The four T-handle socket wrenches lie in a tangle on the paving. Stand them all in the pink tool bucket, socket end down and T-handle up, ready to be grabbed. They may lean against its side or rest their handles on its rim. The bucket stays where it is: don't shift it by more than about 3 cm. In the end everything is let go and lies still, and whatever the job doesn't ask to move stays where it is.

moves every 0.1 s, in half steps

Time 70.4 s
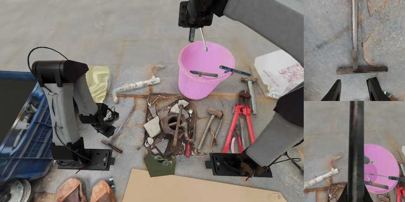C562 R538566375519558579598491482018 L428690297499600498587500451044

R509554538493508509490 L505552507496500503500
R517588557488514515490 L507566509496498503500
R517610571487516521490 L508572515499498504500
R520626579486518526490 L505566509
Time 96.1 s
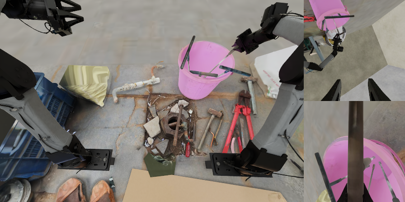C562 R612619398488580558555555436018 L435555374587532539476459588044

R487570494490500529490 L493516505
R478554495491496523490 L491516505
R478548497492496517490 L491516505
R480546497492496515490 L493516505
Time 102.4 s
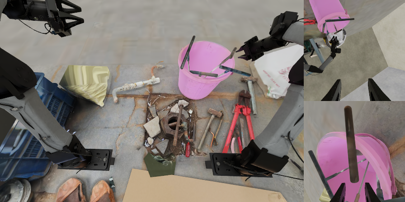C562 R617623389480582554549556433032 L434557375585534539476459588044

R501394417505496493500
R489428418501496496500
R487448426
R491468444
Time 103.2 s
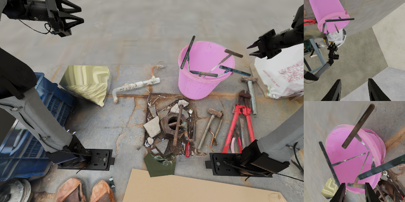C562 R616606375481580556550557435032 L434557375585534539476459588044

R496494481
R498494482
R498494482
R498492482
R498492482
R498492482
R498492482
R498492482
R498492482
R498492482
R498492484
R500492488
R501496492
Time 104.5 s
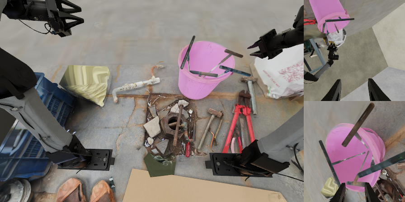C562 R616605374481580556551557435032 L434557375585534539476459588044

R501500492
R501502494
R501500494
R501500494
R501500494
R501500494
R501500494
R503500494
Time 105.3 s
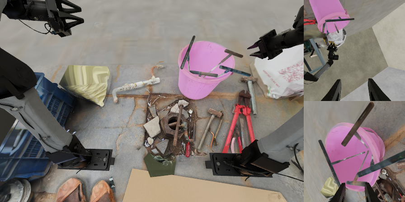C562 R616605374481581556551557435032 L434557375585534539476459588044

R503500496
hold
hold
hold
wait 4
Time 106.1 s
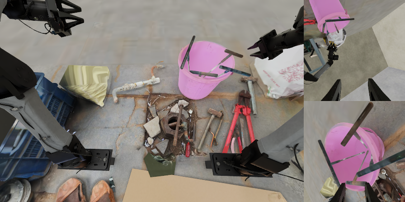C562 R616605373481581556551557435032 L434557375585534539476459588044

hold
hold
hold
hold
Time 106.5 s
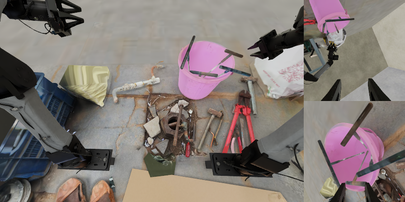C562 R616605373482581556551556435032 L434557375585534539476459588044

hold
hold
hold
hold
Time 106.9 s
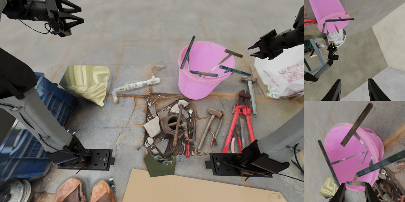C562 R616605373482581556551556435032 L434557375585534539476459588044

hold
hold
hold
hold
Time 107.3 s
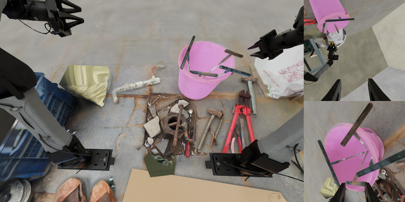C562 R616605373482581556551556435032 L434557375585534539476459588044

done
